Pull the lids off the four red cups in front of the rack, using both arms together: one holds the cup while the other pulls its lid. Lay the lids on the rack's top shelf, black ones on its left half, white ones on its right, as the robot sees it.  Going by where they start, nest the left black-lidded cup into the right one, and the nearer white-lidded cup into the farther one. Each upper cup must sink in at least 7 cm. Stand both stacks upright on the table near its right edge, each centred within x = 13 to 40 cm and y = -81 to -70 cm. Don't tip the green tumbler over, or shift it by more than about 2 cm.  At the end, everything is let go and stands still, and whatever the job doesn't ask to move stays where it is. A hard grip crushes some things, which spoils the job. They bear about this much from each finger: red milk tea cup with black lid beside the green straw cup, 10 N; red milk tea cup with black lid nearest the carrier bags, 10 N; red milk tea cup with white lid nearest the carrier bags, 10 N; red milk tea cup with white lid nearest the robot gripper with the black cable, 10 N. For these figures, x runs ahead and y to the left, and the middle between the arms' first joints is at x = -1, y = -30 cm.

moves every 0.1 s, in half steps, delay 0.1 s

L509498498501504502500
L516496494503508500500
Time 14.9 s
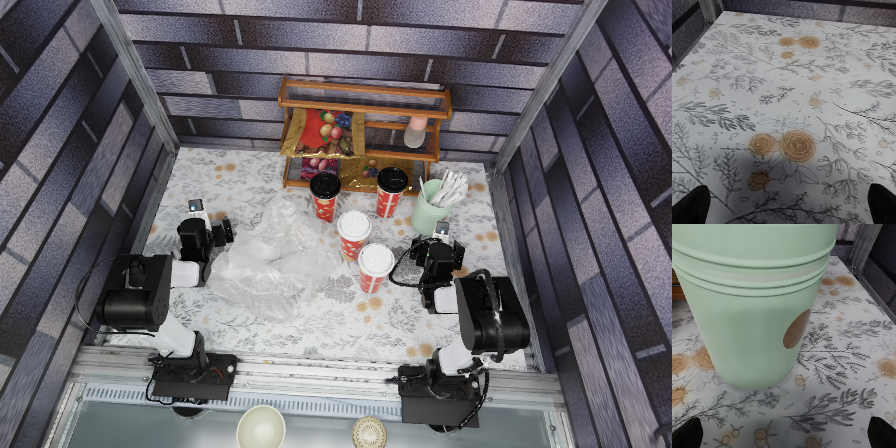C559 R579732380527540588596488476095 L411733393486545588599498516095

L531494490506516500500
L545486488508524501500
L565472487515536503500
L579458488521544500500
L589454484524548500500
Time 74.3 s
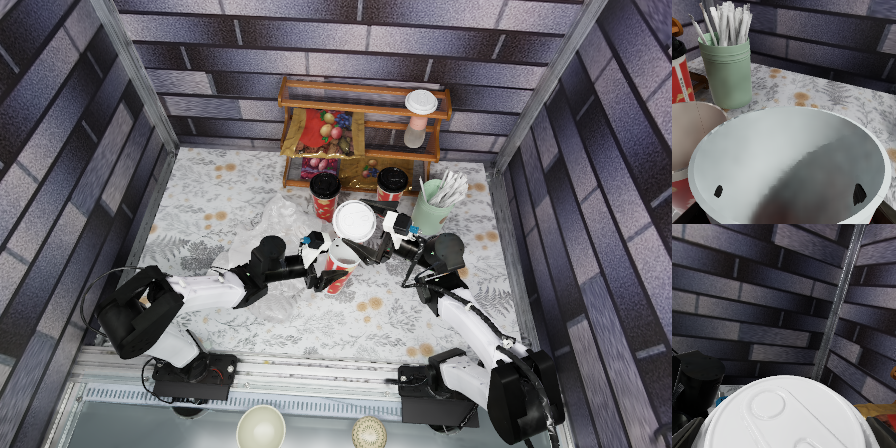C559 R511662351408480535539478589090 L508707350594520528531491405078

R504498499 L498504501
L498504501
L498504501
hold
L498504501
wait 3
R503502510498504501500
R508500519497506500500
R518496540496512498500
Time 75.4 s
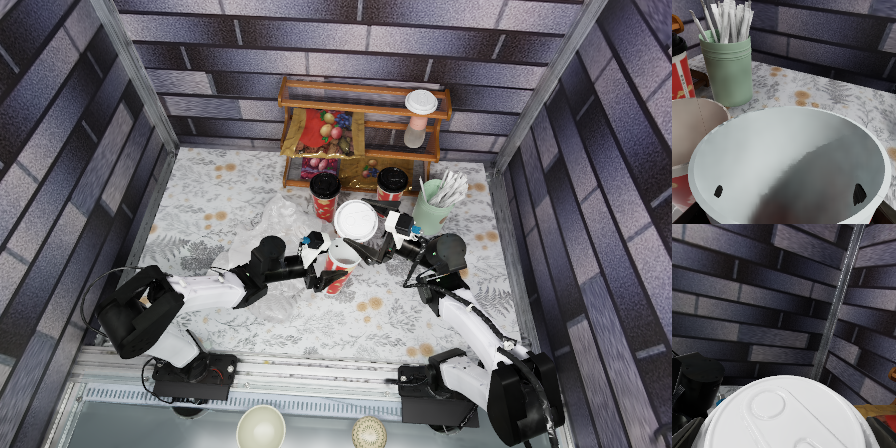C559 R512662351409479535539477589090 L508708351594520529531490405078

R524492559495518497500
R530492575490522495500
R533498585488526495500
R528504576488524495500
R529508580488524495500
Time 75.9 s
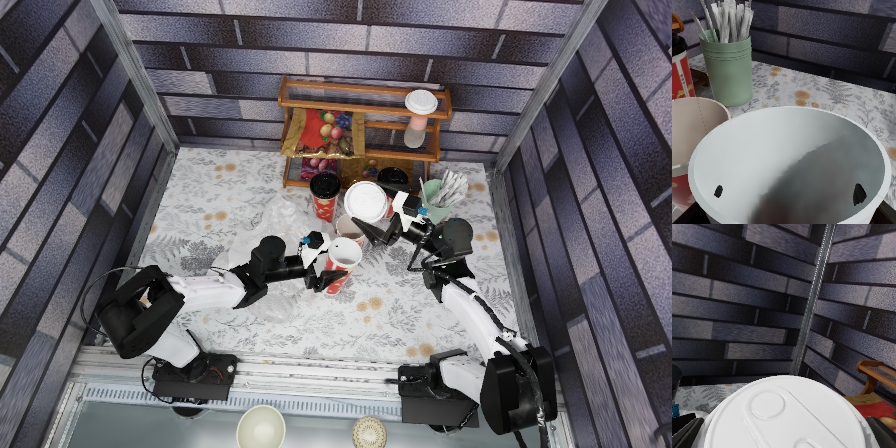C559 R518658362413481545549479585090 L508708351594520529531490405078

R530508585488526495500
R535504594488530495500
R527506569490524495500
R527508569490524495500 L501488502
R529508577490526495500 L500478503
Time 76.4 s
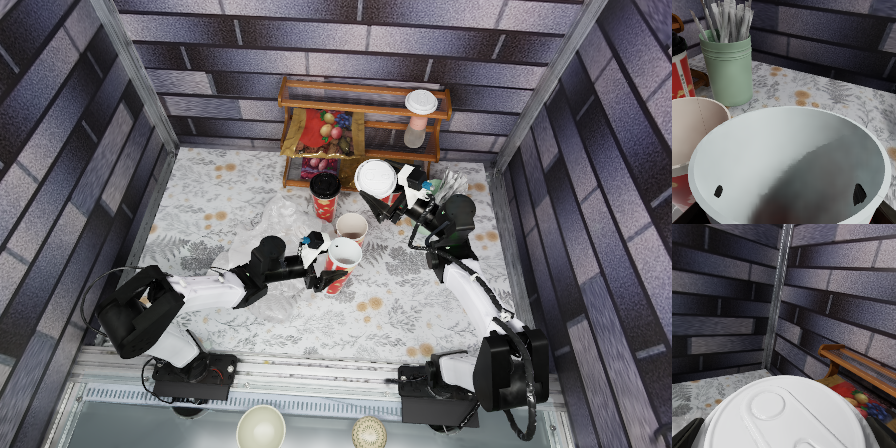C559 R523656376420485558560482578090 L508708351594520529531490405078

R535504594488530495500 L500466503502500499500
R528510573489524496500 L501462504
R527512572489526496500 L504434507508500493500
R525514579488528495500 L505418509511500491500
R529510596488534495500 L505404509511498491500
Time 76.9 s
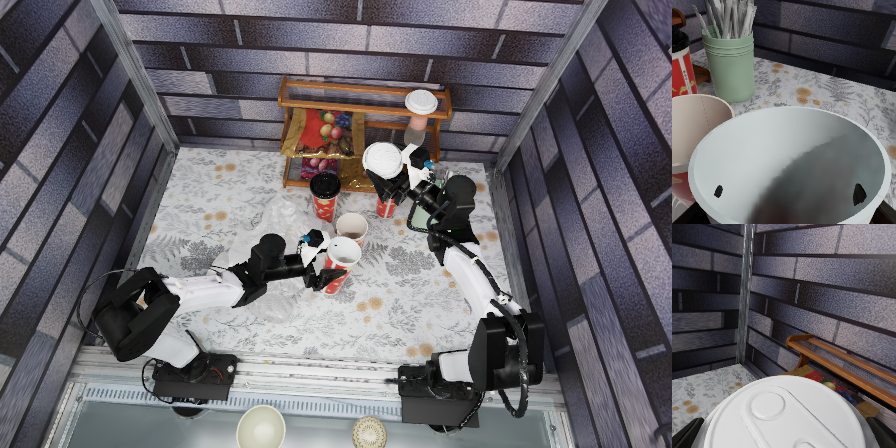C559 R528655389429489569570485570090 L507706351593522529532490406078

R526514573489528496500 L504422505509500492500
R526520573489528496500 L502418506508498493500
R524520577489530496500 L502414509508498493500
R524514593489534496500 L500394513509496492500
R517518569489528496500 L501408510509498492500
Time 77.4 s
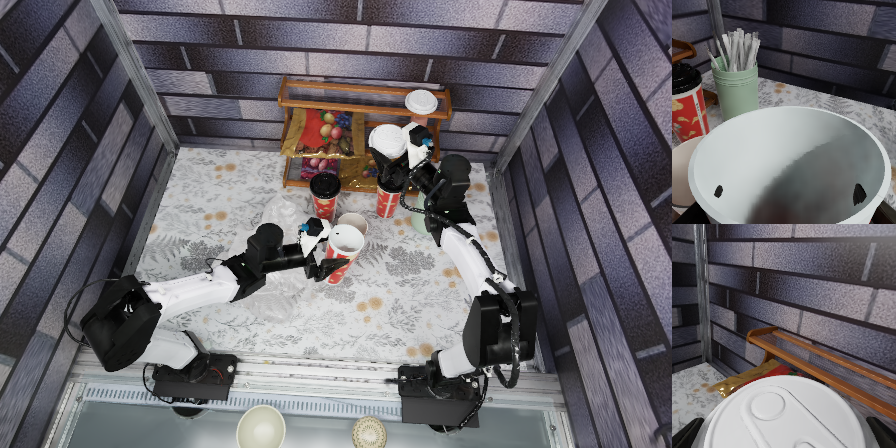C559 R532654404441493581581488558090 L508693353594517531533492406078

R516522571487530498500 L499412511509498492500
R513522576487532498500 L500418513508498493500
R508518586487532498500 L503414516508496493500
R509526590487534498500 L507412520511496491500
R511530593486538499500 L508420525511496491500
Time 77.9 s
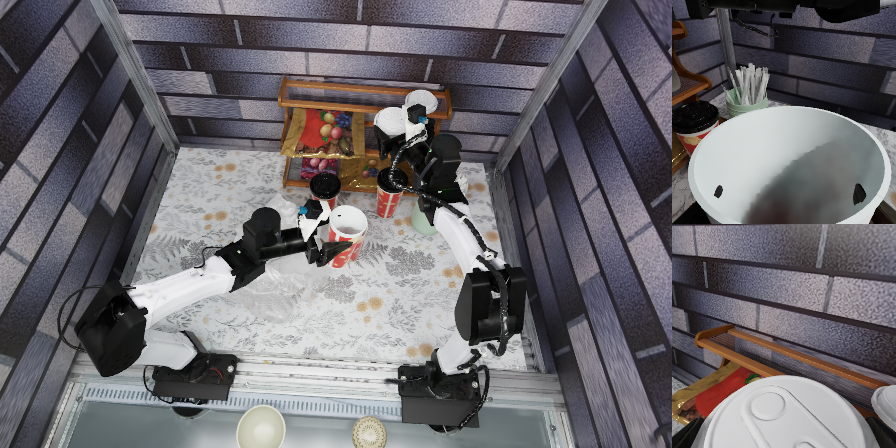C559 R536654419457497590590491543090 L509679357593512534534495406078

R509530587486536499500 L506436526509496492500
R509532587484538500500 L515452542509496492500
R510534589484540503500 L521462556509496492500
R509534584484538503500 L524462559511496491500
R508540586484538503500 L525458557515496487500
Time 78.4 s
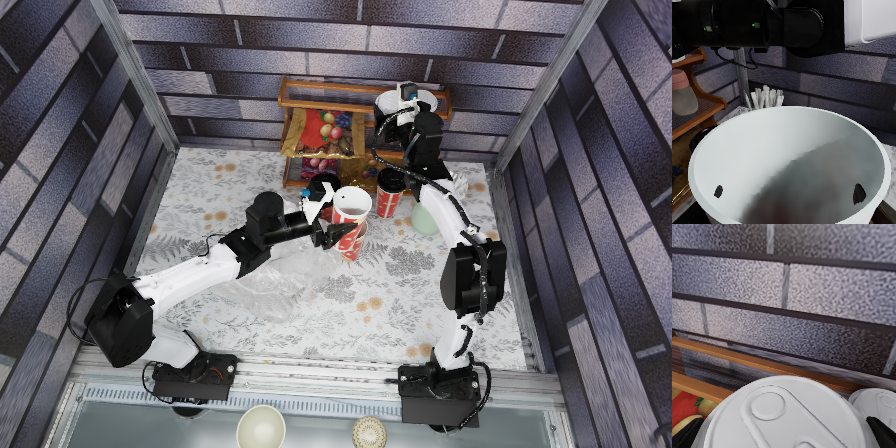C559 R538655436478502597597493522090 L511673365592508538538496408078

R508544586483538504500 L527454556518498484500
R505542567484532503500 L522452544518500484500
R504546563484530503500 L518456537517500486500
R504550560483530504500 L516456525517500486500
R501546562485528505500 L515452514515502487500
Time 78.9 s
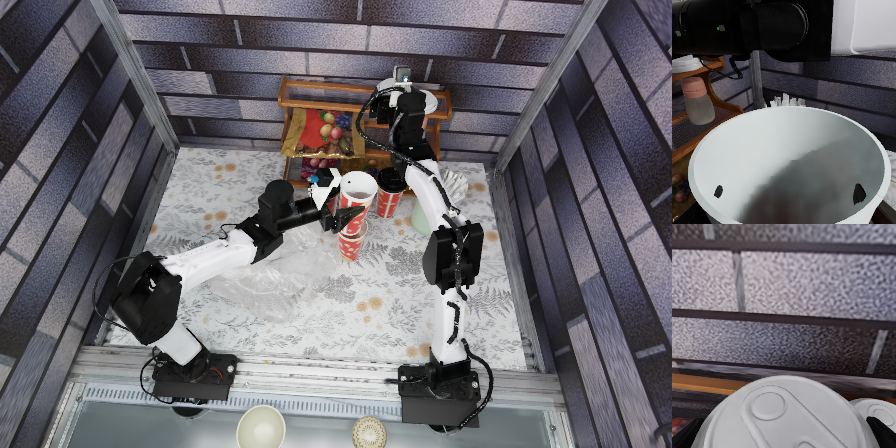C559 R540657451498506600600497503090 L515673376591503541541498409078

R497556555484526503500 L508456506512502490500
R495562534484518500500 L503458500511502491500
R494568524483512499500 L503458500511502491500
R493568519485508497500 L504460499509502492500
R490554519492506499500 L504464499508502493500
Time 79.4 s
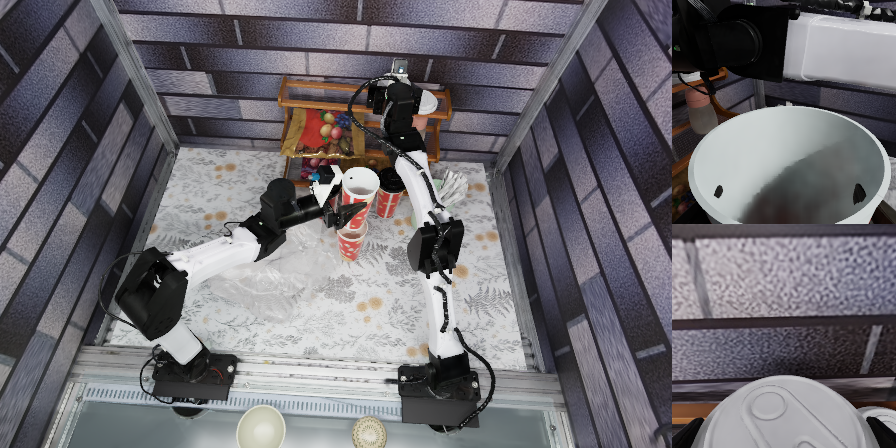C559 R541660459510509599600500490090 L516672378591500541541500409078

R489554518492504499500 L504466499508502493500
R489554515492502499500 L503466497508502493500
R488550513493502498500 L503466497508502493500
R488548513 L503466497508502493500
R489552515 L503466497508502493500
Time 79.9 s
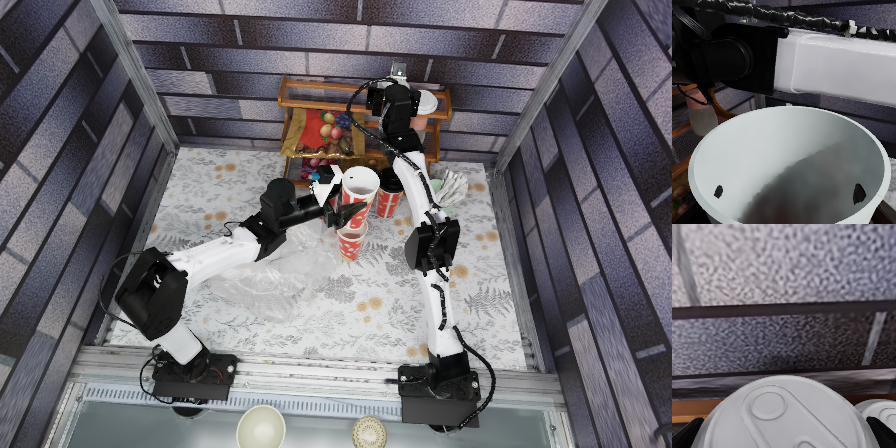C559 R542664461512511599599501488090 L516672378591500541541500409078

R487556516 L504468499508502493500
R487556516 L503470497506502495500
R488548513 L503480497505502496500
R489542512 L503488497
R489542512 L503490497
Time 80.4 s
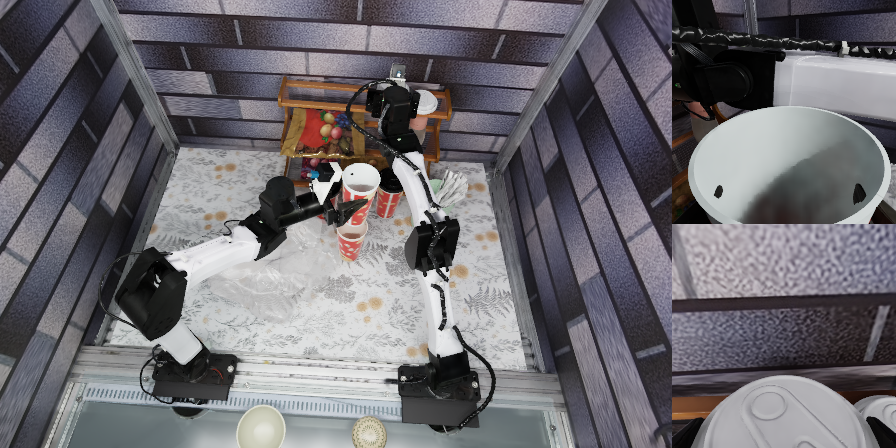C559 R542666462512511599599500488090 L516669378591497541541501409078

R489542512 L503490497
R488540510 L503490497
R488540510 L503490497
R488540510 L503492497
R488540510 L502494496
R488540510 L502498496
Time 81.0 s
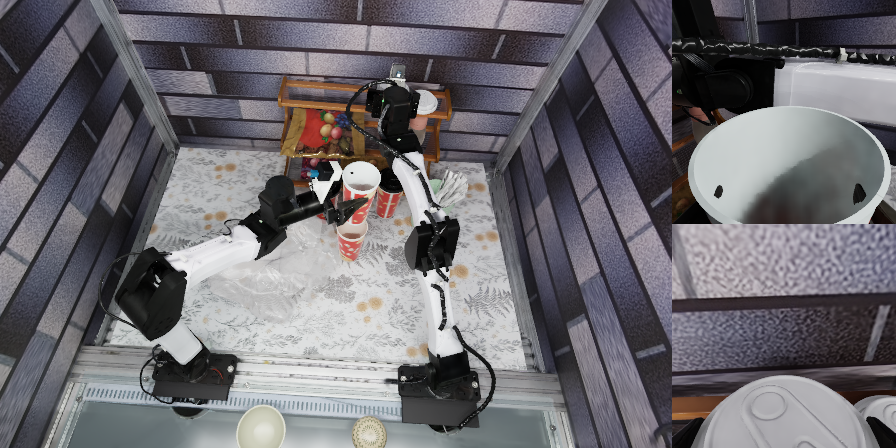C559 R542666462512511599599500488090 L517668378591496541541502409078

R489538509
R490530506
R493516504
R494500500
R496496498
